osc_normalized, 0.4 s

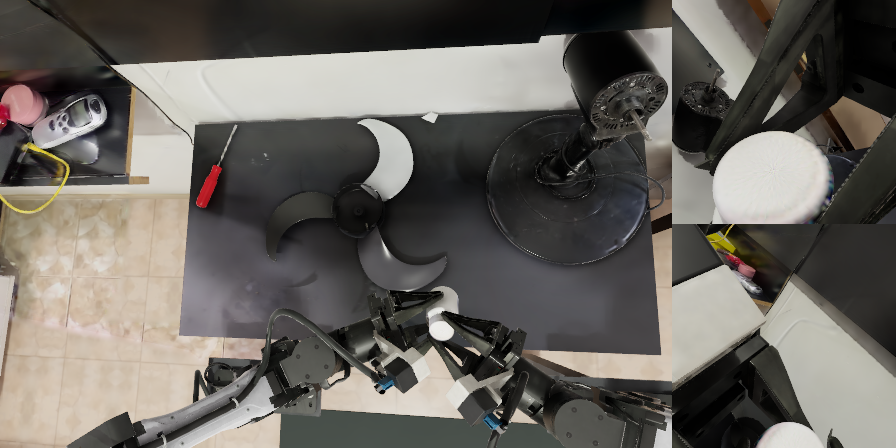R 131 -13 366, 55 83 2, 71 -48 52, 34. L 155 -10 333, 38 -92 1, -77 -32 -56, 43. Camera 147 0 1081, 17 18 -97, 3 -98 -18

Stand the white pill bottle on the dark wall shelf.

[-0.007, -0.006, 0.008, 0.196, -0.007, -0.271, 0.33, -0.004, -0.004, -0.002, -0.148, -0.002, 0.231, 1.00]
